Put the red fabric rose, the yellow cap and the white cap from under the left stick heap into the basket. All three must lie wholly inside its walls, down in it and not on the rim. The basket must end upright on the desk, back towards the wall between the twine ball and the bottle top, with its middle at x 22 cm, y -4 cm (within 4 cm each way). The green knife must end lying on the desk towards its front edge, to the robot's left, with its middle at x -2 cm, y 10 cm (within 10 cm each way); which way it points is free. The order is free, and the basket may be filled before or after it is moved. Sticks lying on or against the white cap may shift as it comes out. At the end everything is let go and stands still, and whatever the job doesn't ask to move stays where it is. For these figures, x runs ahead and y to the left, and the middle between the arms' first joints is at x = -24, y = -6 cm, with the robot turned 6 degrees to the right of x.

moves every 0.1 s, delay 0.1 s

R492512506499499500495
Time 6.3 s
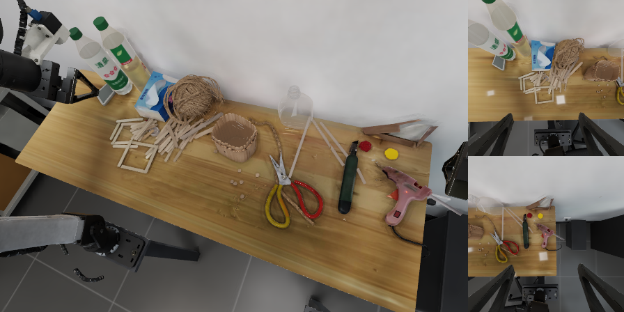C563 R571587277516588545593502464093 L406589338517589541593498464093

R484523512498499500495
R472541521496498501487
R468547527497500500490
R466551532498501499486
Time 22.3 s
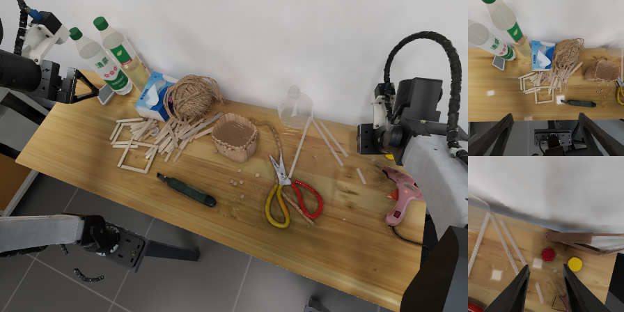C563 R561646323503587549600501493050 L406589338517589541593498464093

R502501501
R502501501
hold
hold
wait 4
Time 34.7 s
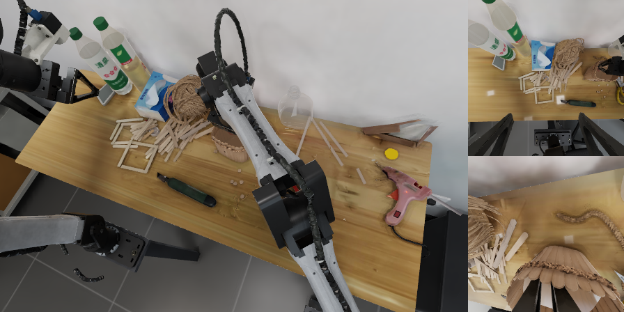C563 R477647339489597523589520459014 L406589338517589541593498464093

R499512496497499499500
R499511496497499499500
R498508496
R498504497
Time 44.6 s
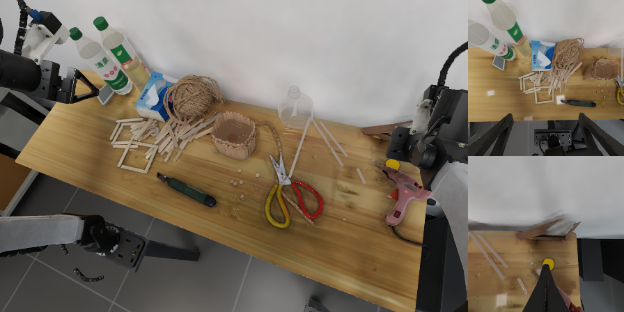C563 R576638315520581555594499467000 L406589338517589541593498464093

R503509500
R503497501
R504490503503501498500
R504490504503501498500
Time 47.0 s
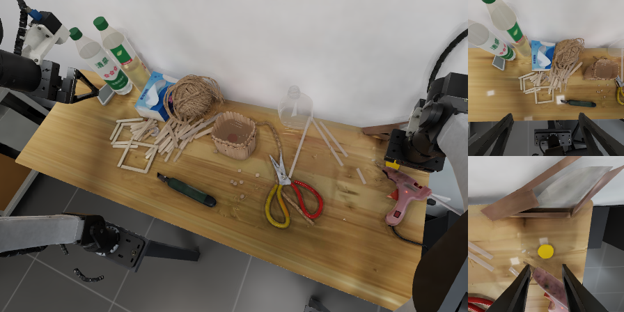C563 R576651308507598516592500461047 L406589338517589541593498464093

R503499501
R503497502
R503495503
R504494504
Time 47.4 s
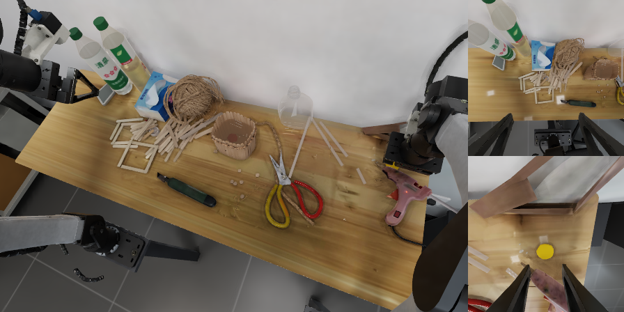C563 R576652308506599514592500461047 L406589338517589541593498464093

R504494504
R503494504
R503494503
R503495503
R503494503
R503494503
R503494503
R503495503
R503495503
R503495503
R503496502
R503496502
R503496502
R502496502
R502496502
R502496502
R502496502
R502496503
R502496502
R501498502
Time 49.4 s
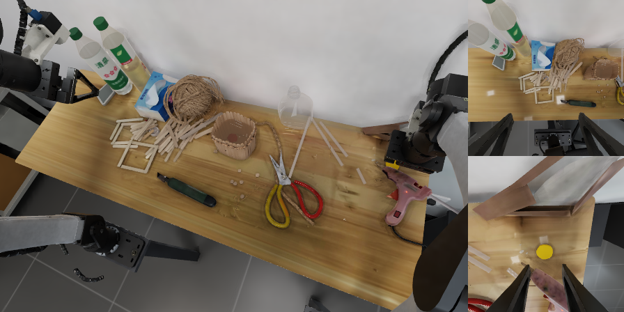C563 R576651308506599515592500460047 L406589338517589541593498464093

R501499500
hold
R500509501
R499519501
R499524501
R498528499
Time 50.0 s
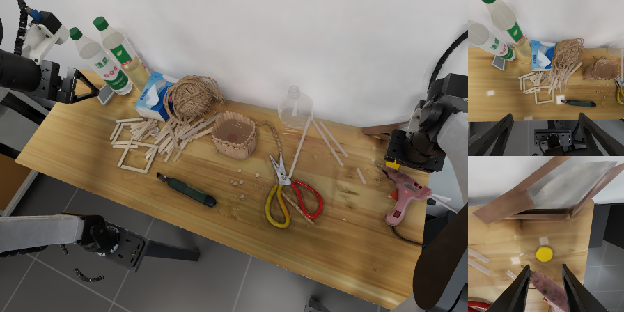C563 R577653309507599516591500460047 L406589338517589541593498464093

R498523500
R499518501
R499514502
R498514500
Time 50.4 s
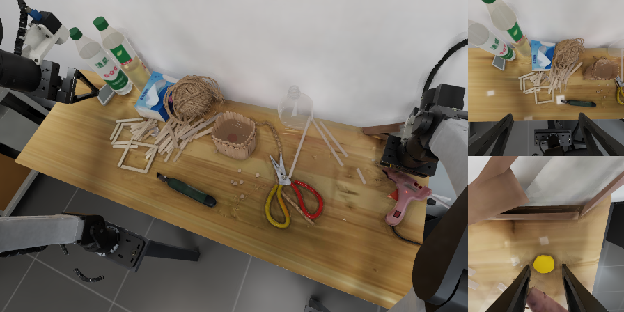C563 R577659309507599516591500459047 L406589338517589541593498464093

R498513498
R497512497
R497512497
R497512497
R497512497
R497512497
R497512497
R497512497
R497512497
R497512497
R497512497
R497512497
R497512497
R497512497
R497512497
R498510498
R498508498
R498508498499500500495
R498508498499500500495
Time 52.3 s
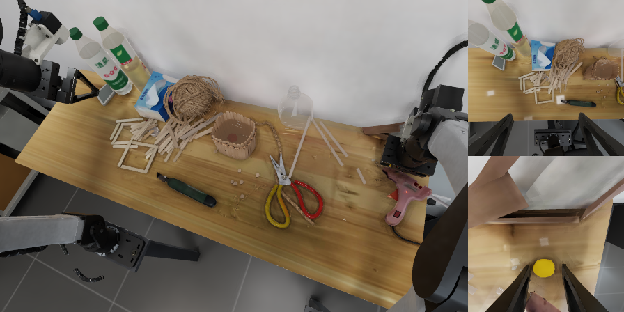C563 R577659310507598516591500459046 L406589338517589541593498464093

R498508498499500500490
R498508497499500500490
R498508497498500500490
R497508496498500501490
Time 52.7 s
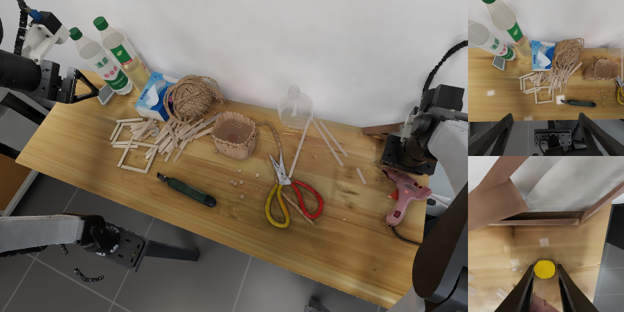C563 R577659310507598517591500459034 L406589338517589541593498464093

R497508496498500501490
R497508495498500501490
R497508495498500501495
R497508495498500501495
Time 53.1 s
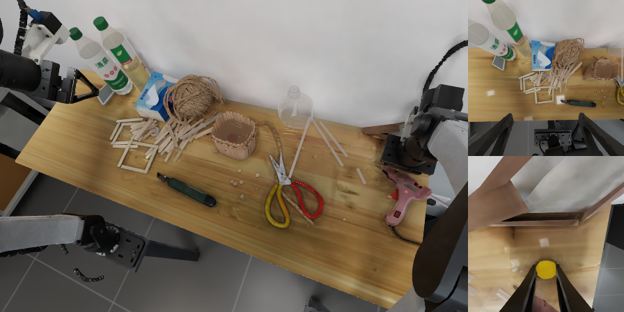C563 R577659310508598517591500459029 L406589338517589541593498464093

R497495496501500499495
R497482496504500498505
R497464495508500496500
R498445495513500494500
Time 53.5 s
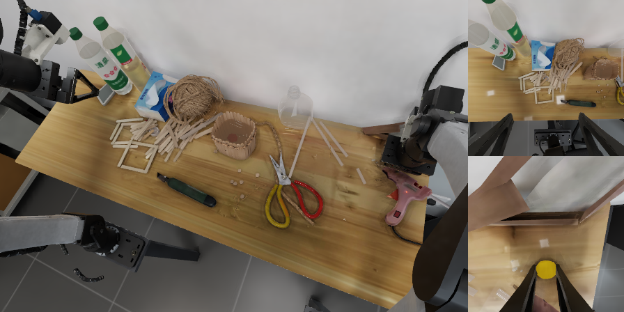C563 R577658310508598519591500459029 L406589338517589541593498464093

R499431496516500493500
R500426499518500492500
R499440499515500494500
R498457497511500496500
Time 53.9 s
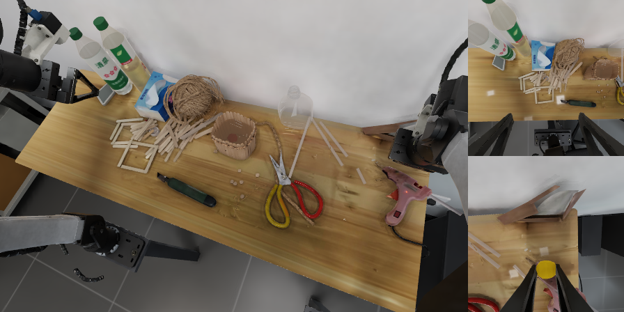C563 R577641309515593532591500459029 L406589338517589541593498464093

R497492496502500500500
R498517496495500502500
R498518497495500502500
R498513498496500502500
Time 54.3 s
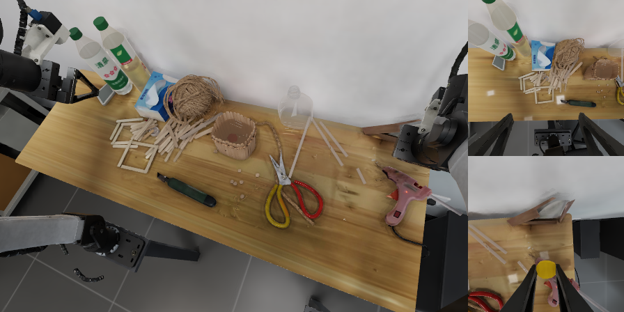C563 R577638308516593535591500459029 L406589338517589541593498464093

R498502499
R499495500
R499495500
R499495500
R499495500
R499495500
R499495501
R499495500
R499495500
R499495501
R499495500
R490481500502500501500
R481467499502499503500
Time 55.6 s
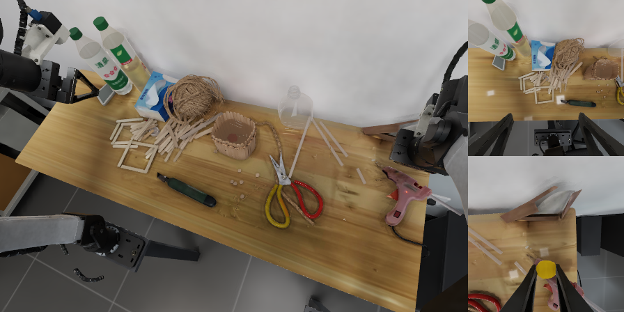C563 R576641307514594531591500459029 L406589338517589541593498464093

R459453502504499505500
R439441509506499506500
R421445513507498508500
R416455512506500510500
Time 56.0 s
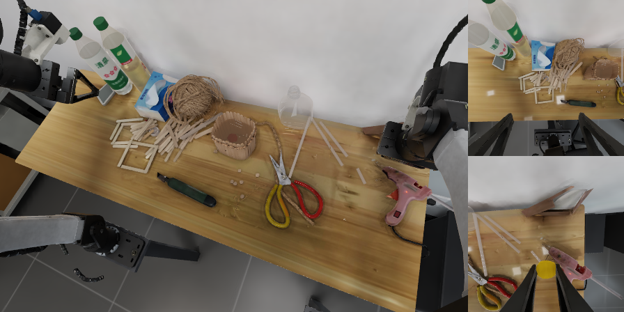C563 R564631309510594532592504460029 L406589338517589541593498464093

R416467511504502511500
R417471512503503511500
R417472518504503511500
R418477522503504511500
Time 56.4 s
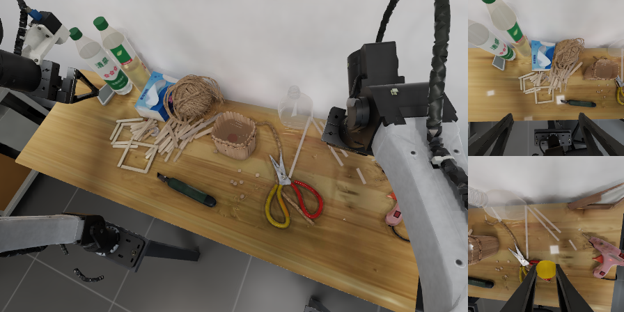C563 R536622313500593536593513465029 L406589338517589541593498464093

R419488526502504511500
R420494528501504511500
R421496531502504511500
R421496535503503511500
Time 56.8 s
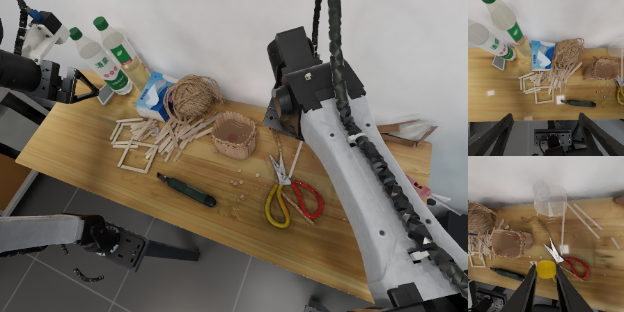C563 R505618323490592539591525466029 L406589338517589541593498464093

R423499536502503510500
R424504535501502509500
R445517524497502505500
R467529513494502501500
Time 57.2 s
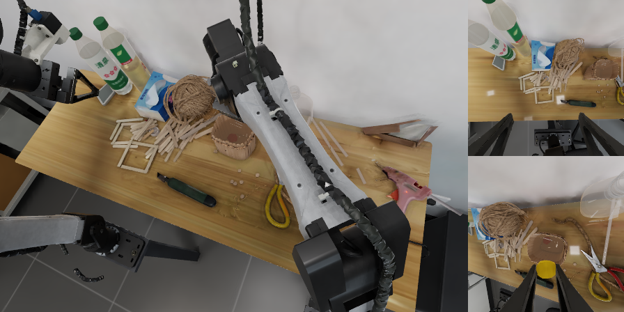C563 R483620335483590541588533466029 L406589338517589541593498464093

R488529502492502499500
R495521501494502499500
R497508501
R497499502
